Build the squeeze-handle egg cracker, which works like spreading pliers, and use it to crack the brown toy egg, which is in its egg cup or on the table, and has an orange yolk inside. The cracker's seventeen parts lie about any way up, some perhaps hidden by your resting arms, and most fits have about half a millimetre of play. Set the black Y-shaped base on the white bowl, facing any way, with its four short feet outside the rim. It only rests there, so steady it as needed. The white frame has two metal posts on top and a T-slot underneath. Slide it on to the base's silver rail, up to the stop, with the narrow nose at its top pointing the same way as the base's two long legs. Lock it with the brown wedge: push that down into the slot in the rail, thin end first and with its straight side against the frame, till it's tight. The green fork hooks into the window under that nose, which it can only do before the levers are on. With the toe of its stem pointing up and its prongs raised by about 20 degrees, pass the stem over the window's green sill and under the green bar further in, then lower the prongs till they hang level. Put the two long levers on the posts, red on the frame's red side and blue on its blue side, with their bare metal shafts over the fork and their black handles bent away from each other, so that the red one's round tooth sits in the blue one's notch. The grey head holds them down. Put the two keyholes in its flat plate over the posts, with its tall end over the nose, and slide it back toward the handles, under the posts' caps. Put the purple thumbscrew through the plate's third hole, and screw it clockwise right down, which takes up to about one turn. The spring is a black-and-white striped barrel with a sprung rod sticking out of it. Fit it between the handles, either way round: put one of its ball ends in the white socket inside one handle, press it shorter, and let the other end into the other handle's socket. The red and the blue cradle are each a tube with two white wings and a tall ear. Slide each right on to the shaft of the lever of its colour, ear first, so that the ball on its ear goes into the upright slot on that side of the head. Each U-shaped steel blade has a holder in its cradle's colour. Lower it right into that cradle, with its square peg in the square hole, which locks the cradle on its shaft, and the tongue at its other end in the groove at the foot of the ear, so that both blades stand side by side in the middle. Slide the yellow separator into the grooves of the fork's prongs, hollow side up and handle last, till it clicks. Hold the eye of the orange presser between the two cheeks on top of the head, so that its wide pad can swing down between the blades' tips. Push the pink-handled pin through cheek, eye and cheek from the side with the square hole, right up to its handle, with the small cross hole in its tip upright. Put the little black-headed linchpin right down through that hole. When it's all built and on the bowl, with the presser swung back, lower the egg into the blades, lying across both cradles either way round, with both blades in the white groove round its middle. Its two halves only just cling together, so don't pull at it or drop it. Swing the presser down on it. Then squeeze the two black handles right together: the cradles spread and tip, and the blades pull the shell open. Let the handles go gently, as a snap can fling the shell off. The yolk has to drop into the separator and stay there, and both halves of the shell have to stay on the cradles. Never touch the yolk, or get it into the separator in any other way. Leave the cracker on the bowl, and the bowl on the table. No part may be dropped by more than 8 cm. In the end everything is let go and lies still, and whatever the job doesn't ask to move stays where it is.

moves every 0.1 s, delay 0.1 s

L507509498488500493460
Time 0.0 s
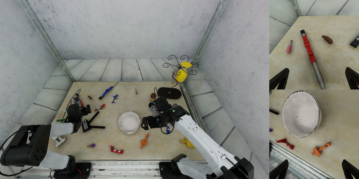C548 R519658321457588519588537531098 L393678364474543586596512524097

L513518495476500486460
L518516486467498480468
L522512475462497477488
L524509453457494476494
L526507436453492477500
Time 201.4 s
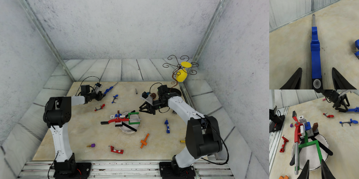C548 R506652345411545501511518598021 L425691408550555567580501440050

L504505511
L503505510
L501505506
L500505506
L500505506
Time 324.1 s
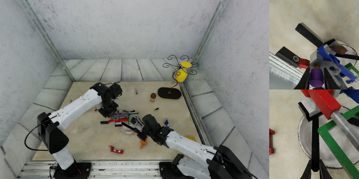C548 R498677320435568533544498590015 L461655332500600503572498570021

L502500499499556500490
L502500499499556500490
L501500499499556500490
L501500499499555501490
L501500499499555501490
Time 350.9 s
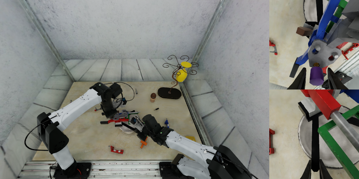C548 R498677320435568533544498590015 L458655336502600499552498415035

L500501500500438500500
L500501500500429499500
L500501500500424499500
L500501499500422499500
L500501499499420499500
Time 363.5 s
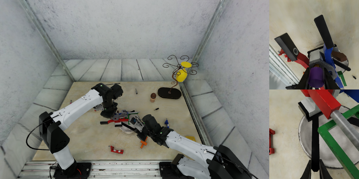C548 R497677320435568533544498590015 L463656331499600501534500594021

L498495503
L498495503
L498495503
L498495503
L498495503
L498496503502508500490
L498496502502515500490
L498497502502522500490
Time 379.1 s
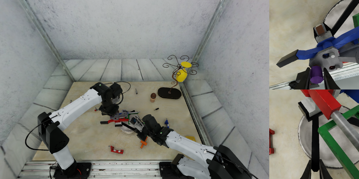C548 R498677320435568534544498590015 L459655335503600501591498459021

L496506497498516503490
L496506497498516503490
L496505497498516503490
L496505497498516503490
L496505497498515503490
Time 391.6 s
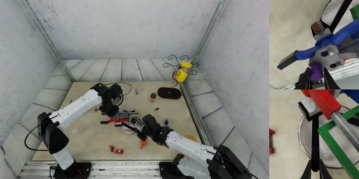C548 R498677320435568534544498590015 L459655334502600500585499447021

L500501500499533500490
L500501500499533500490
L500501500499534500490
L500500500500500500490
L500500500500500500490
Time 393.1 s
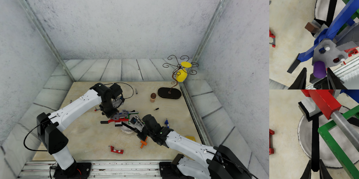C548 R498677320435568534545498589015 L457655336499600502566502425033

L506502498498467496500
L506502498498453495500
L507502499499446495500
L508502500500442495500
L508502501500440495500
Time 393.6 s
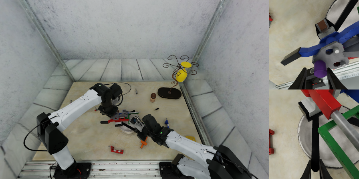C548 R498677320435568534545498589015 L457655334499600502591502459033

L507502502500456495479
L506502502500473496479
L503502503500485498488
L501502504500491498492
L501502503500494499492
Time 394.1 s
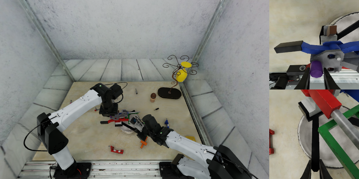C548 R498677320435568534545498589015 L459655332501600502600499498021

L501502503500496499492
L501502504500497499490
L501502504
L501502503
L501502503
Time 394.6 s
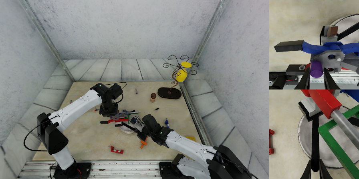C548 R498677320435568534545498589015 L459655332501600502600499501021

L501502503
L501502503
L501502503
L501502503
L501502503500514499490
L501502503500529499490
L501502503499543500490
L500500500500500500490
L500500500500500500490
hold
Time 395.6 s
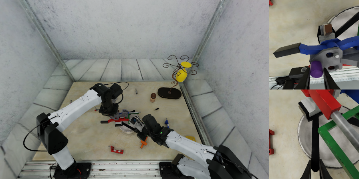C548 R498677320435568534545498589015 L459655333502600503599498485021

hold
hold
L500500500500500500516
L500500500500500500516
L500500500500500500512
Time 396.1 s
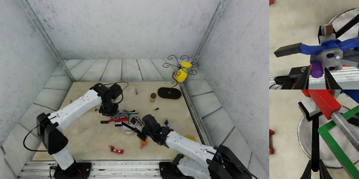C548 R498677320435568534545498589015 L459655333501600503599499486029

L502500498
L503500497
L504500497498500498500
L504500497498500497500
L504500497498500497500
L504500497498500497500
L504500497498500497500
L504500497498500497500
L504500497498500497500
L505500497498501498500
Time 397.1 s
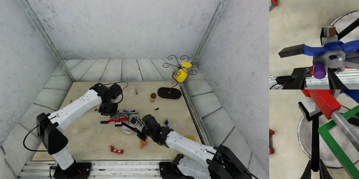C548 R498677320435568534545498589015 L458655334500600505599501487035

L504501497
L503501498
L503501498
L502501498
L502501498
L502501498
L502501498
L502501498
L502501499
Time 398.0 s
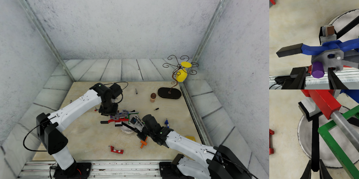C548 R498677320435568534545498589015 L459655333501600504599499487035

L502501499
hold
R500500500500500501514
R500500500500500501514
R500500499500500500512
hold
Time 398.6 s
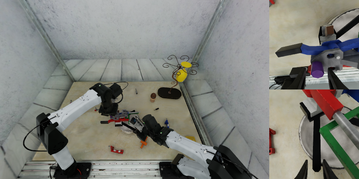C548 R497677320434568533544499590027 L459655333502600503599499487035

R501500502
R501500503
R501499504
R501499504
R501499504
R501499504
R501499504
R501499503
R501499503
R501499503
R501499504
R501499503
R501499504
R501499504
R501499504
R501499503
R501499503
R501499503
R501499504
R501499504
R501499504
R501499503
R501499503
R501499503
R501499503
R501499503
R501499503
R510489498 L500490500
R520479494 L500480499
R525465492501501500511 L500472499
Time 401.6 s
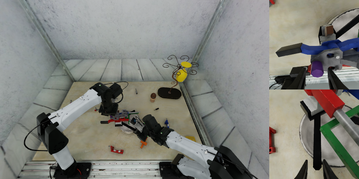C548 R499676319435568533544499590027 L459653334502600503599499487035

R527458492500500499511 L498470496
R519450504497503498506 L495482494
R514445516495507497500 L494493493497499502500
R507449535494513497500 L493502492496499503500
R503457549493518496500 L496503494497500502500
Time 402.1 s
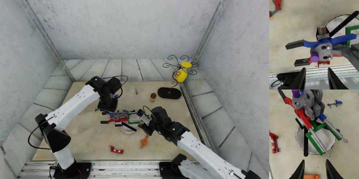C548 R506654325437565542552495586038 L460644334503600505599497487035

R500474562493522496500 L497502495
R499483571494525497500 L498502496
R499493577496527498500 L498502497
R498498582497528499500 L498502497
R498506584500527501500 L498502497
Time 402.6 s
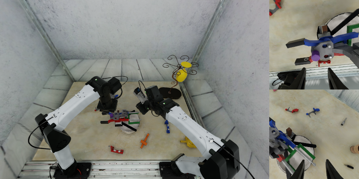C548 R504644352452571552572498570038 L459644334503600505599498487035

R498511586502527502500 L498502497
R499520585503526503500 L498502497
R498523585505526503500 L498502497
R500531581506525503500 L498502497
R503537578507524503500 L498502497
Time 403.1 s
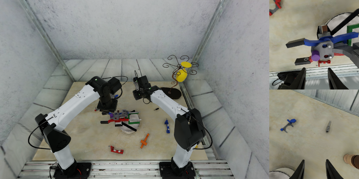C548 R502655384470573562589498546038 L459644334503600505599498487035

R506542572507523504500 L498502497
R508545569508522504500 L498502497
R506539559508517503500 L498502497
R503532551507512503500 L498502498
R501514535507507503500 L498501498
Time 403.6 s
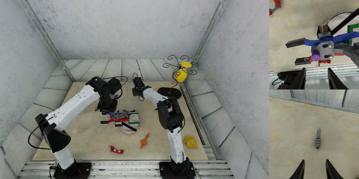C548 R504678407485572568597497524038 L459645334502600504599498487035

R501500523507505503500 L498500499
R501492513506504502500
R500492511505503502500
R500494509504503501500
R500494509504503501500
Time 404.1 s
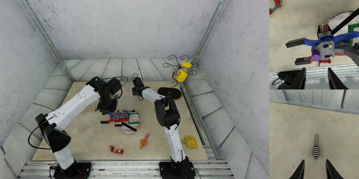C548 R504681412486570571598498521038 L459645333502600504599498487035

R500494509503503501500
R500494509503502501500
R500495508503502501500
R501499506502502501500
R501500505502502501500
R501500505502502501500
R501500505502502501500
R501500505502502501500
R501500505502502501500
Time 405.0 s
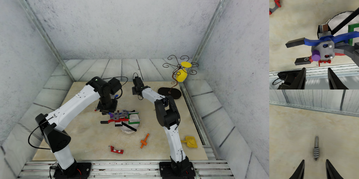C548 R504679413486568572598498521038 L459645333502600504599498486035

R502500505
R502501504
R502502503
R502503502
R501503502
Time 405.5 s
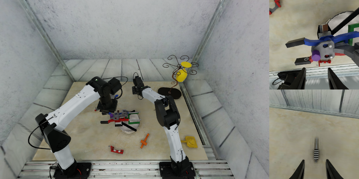C548 R504678414486567573598499520038 L459645333502600504599498486035

R501503502
R502503501
R501503501
R501503501
R501503501
R501514512500502499500
R500522521500503499500
R500525523500503499500
R501525520
R501517517
R500510516
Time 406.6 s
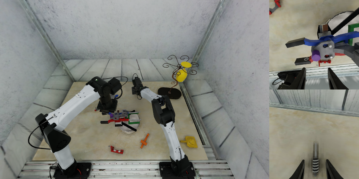C548 R504687421488567573598498517038 L459645333502600504599498486035

R500508513500502500500
R501509509
R501511506
R502513504
R503513504497500498500
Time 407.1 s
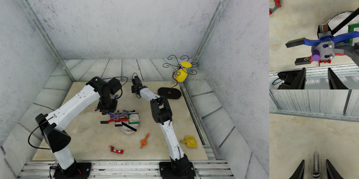C548 R503688426488565575599499516038 L459645333502600504599498486035

R503513504497500498500
R503513503497500498500
R502511501497500498500
R502509499497500498500
R502507498498500498500
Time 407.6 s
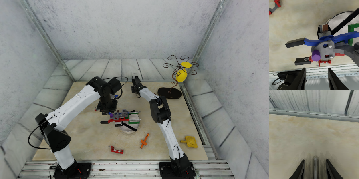C548 R503691428489565575599499516038 L459645333502600504599498486035

R502506498
R502506498
R501506498
R501506498
R502506498
R501506498
R501506498
R501506498
R501506498
R501506498
R501505498
R501505498
R501504498
R501504498
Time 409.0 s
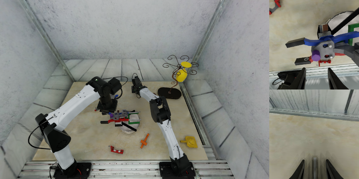C548 R503691428489566575599499515038 L459645333502600504599498486035

R501504498
R501504498
R501504498
R501504498
R501504498
R501504498
R500504498
R500503499
R500502499
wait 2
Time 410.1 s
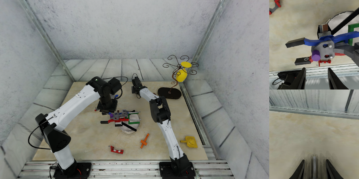C548 R504692428490567574599498515038 L459645333502600504599498486035

hold
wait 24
R500500500500500500462
R500501500500500500462
R500500500500500500484
hold
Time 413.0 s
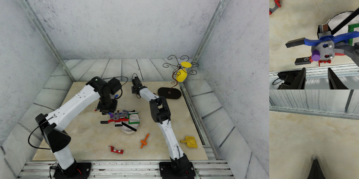C548 R504692428490567574599498515000 L459645333502600504599498486036

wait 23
R500501500500500500539
R500500500500500500539
R501492491499500500524
R503483482
R504474475
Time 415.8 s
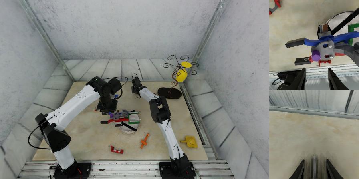C548 R504694427490568573599498515038 L459645333502600504599498486036

R504456475
R502448475504500502500
R499445475505500502500
R497456483505500503500
R496468491504500503500
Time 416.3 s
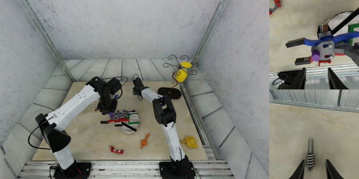C548 R507685417491569571599496516038 L459645333502600504599498486036

R497481496503500503500
R499488496
R499488496
R499487497
R499485497502501502500
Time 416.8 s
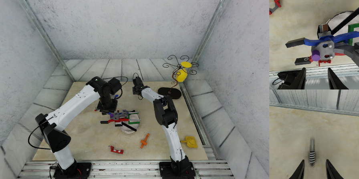C548 R506683416491569572599496516038 L459645333502600504599498486036

R498485498502501502500
R498485497502501502500
R498485497502501502500
R498485497502500502500
R498485497502500502500
R498485497502500502500
R498485497502500502500
R498485497502500502500
R498486497502500502500
R498486498502500502500
R498490499
R498496499
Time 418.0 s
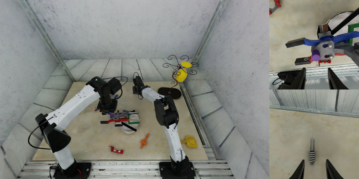C548 R506680416491568573599497515038 L459645333502600504599498486036

R498498499
R498498499
R498498499
R498499499
R498498499
R498499499
R499499499
hold
R497509509500498501500
R495517517501497501500
R494521521501496502500
R494532522500496501500
R495538518498496500500
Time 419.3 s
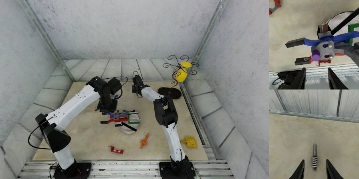C548 R504679419488565575599499517038 L459645333502600504599498486036

R498535518498496499500
R499528517499497500500
R500522514
R500521511
R500522510
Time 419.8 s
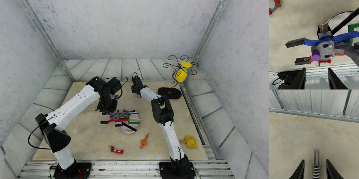C548 R503685424487565574598499519038 L459645333502600504599498486036

R500524511498498499500
R500526510498498499500
R502528508497498499500
R503527504496498498500
R504525503496498498500
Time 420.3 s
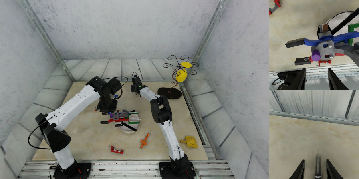C548 R502686427486564575598499519038 L459645333502600504599498486036

R504523502496499498500
R503522502497499499500
R504523502497499499500
R504524501496499499500
R504524501496499499500
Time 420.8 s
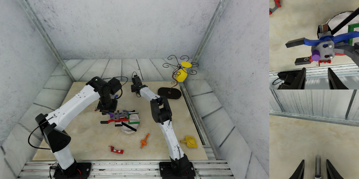C548 R502686427486564575598499519038 L459645333502600504599498486036

R504524501496499499500
R504524501496499499500
R504524501496499499500
R504522500497499498500
R502514499498499499500
R499503500
R498498500
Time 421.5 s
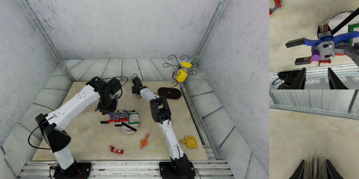C548 R503693428486567573598499520038 L459645333502600504599498486036

R498498500
R499498501
R499498501
R499498501
R499498501
R499498501
R499498501
R499498501
R499498501
R499498501
R499498501
R499498500500500500462
R499498500500500500461
R499498500501500500484
R499498500
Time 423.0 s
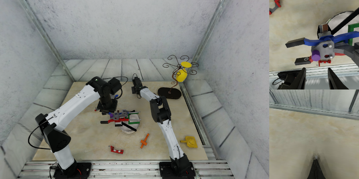C548 R503693427486567573598499520000 L459645333502600504599498486036

R499498500
R499498500
R499498500
R499498500
R498498500
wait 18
R501499500500500500539
R500499500500500500539
R502490491500500500524
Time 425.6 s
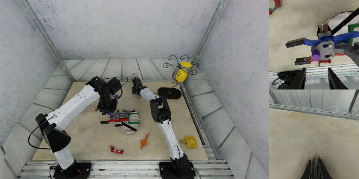C548 R503693428486567573598498520026 L459645333502600504599498486036

R503481483
R504469477
R503456479
R501451481504500502500
R499453481504500502500
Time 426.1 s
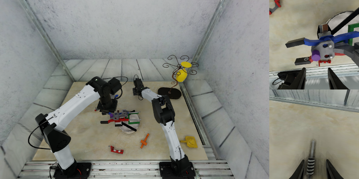C548 R506689419487569571598498520038 L459645333502600504599498486036

R498467487503500501500
R497481493
R498492498
R499498498
R500498498
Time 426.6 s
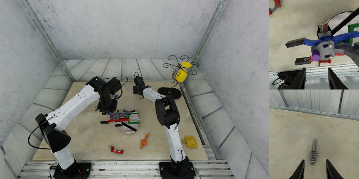C548 R506679416485567573598498521038 L459645333502600504599498486036

R499498498
R499498498
R499498498
R499498498
R499498498
R500498498
R501498499
R501498499
R502497500
R502497500
R502497500
R502497500
R502497499
R502497500
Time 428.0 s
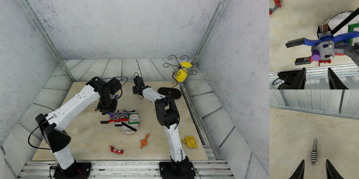C548 R505679416485567573598499521038 L459645333502600504599498486036

R501497500
R501497500
R501497500
R501497500
R501497500
R500497500
R498508510501504501500
R497516518501506501500
R495521521501507501500
R496533521498506499500
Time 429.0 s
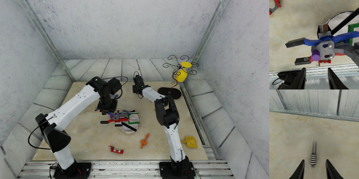C548 R505677419487565575599499517038 L459645333502600504599498486036

R498541515496505498500
R499539513496504498500
R500534510496503499500
R500528509497502499500
R500526508
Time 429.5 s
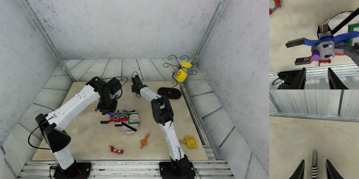C548 R504684424491565575599499512038 L459645333502600504599498486036

R501526508498501499500
R501528508497501498500
R502529508497501498500
R503529507497501498500
R504528504497501498500
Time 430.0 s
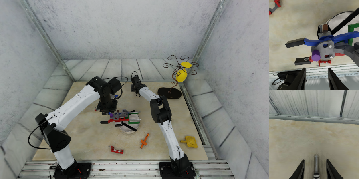C548 R503685427491564576599500512038 L459645333502600504599498486036

R504525503497501498500
R503523502497500498500
R503521502497500499500
R503522502497500499500
R503522502497500499500
